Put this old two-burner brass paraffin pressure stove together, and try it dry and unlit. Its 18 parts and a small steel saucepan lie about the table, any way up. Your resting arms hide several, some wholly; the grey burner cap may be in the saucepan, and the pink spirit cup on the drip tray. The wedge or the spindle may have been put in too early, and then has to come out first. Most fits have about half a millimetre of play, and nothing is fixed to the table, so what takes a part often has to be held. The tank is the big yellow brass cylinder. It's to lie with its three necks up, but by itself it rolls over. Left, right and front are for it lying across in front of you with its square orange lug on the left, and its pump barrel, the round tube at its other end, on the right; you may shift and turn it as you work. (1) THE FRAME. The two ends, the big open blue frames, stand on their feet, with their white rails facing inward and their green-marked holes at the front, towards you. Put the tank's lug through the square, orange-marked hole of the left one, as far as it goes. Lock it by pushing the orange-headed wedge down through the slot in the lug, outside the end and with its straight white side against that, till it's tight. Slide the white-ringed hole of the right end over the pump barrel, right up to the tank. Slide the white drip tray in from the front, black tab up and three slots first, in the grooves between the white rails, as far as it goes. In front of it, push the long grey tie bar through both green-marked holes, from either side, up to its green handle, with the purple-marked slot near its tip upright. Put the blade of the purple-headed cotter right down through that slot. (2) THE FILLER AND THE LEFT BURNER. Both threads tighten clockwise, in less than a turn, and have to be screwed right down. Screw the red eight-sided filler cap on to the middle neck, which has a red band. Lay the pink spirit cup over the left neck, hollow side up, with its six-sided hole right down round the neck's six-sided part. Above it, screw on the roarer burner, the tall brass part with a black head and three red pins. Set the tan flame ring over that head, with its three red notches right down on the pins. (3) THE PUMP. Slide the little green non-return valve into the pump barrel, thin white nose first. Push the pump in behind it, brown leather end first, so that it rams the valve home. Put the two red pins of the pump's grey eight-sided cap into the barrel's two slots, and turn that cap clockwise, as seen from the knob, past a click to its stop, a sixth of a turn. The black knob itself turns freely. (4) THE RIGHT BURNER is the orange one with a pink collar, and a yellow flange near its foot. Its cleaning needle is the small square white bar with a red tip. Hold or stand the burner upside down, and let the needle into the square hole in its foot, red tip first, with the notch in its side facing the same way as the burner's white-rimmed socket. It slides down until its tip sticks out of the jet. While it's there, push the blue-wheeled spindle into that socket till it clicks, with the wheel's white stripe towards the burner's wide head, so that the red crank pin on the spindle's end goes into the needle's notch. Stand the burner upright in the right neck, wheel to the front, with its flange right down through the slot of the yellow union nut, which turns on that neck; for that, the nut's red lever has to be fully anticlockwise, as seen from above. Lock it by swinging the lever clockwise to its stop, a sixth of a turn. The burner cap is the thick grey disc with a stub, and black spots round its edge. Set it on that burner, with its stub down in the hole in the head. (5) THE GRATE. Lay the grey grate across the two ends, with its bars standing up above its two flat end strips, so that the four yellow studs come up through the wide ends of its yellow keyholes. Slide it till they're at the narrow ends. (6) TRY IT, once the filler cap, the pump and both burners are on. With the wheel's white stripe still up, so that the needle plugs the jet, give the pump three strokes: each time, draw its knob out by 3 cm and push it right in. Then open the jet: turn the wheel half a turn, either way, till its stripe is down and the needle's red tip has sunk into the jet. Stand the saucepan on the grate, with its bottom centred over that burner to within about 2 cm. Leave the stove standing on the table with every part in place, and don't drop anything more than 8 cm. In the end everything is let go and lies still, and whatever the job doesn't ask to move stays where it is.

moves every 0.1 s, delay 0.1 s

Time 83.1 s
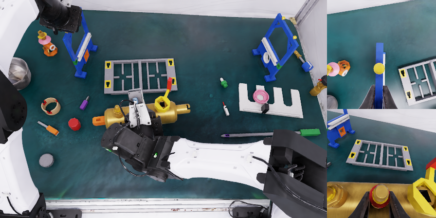C563 R495657328490546588599493515029 L442643388509587548598500481008

L500496500
L500496500
L500496500
L500496500
L500496500
L500497501
L500497501
L500497501
L500497501
L500497501
L500497501
L500497501
L500497501
L500498501
L500498500
hold
L501486496
L502474492500499500492
L505470478500498499492
L508474465498497499492
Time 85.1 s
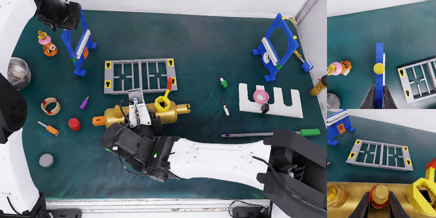C563 R495657328490546588599493515029 L443638388509586550598500481008

L509484453496496499492
L506495465495496500492
L504503466495495500492
L503507466494494501492
L503508457493494501492
